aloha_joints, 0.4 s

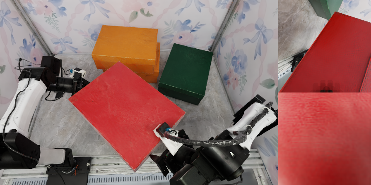R joints 124 61 74 -90 44 76, 7 -106 281, 48 53 -70, 69 -72 -7, 93. L joints -1 79 75 -71 66 -32, 253 147 287, 8 -91 -40, 31 -36 88, 3. Camera -130 -29 858, 53 -1 -85, -4 -100 -1
[-0.018, 1.376, 1.304, -1.240, 1.148, -0.558, 0.04, 2.160, 1.061, 1.288, -1.566, 0.767, 1.324, 0.99]

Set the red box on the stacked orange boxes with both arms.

[-0.034, 1.509, 1.587, -1.439, 1.239, -0.646, 0.03, 1.777, 0.900, 1.337, -1.229, 0.778, 0.672, 1.00]
